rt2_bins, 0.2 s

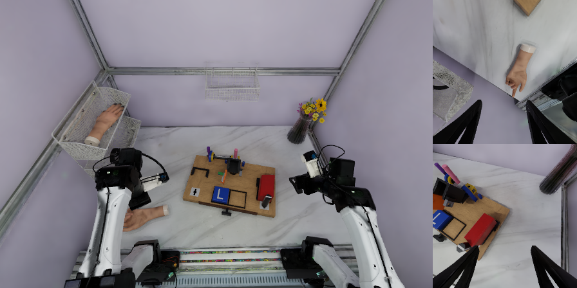R 255 -284 215, 67 21 -71, 30 -95 0, 80. L 193 346 212, 24 17 -95, -85 -44 -30, 71. Camera -119 71 883, 63 -2 -77, -2 -100 1

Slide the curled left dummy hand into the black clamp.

0 128 128 128 128 128 128 40 127 123 112 128 138 120 65
